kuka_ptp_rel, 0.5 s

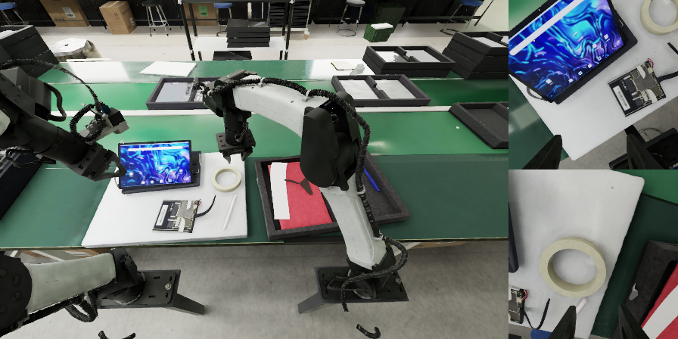R joints 43 130 122 -78 -1 27, 335 34 115, 3 7 -100, 27 -96 -6, 39. L joints 21 69 71 -78 17 51, 226 316 216, 31 -19 -93, -53 -85 0, 57. Camera -85 -16 588, 62 -1 -78, -2 -100 0

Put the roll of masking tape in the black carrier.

R: PTP_REL {A1 0.09, A2 0.39, A3 -2.01, A4 2.15, A5 0.08, A6 -0.09}
R: GRIP(38.6)
L: PTP_REL {A1 12.76, A2 5.30, A3 9.31, A4 -0.88, A5 3.15, A6 -11.64}
L: GRIP(59.8)
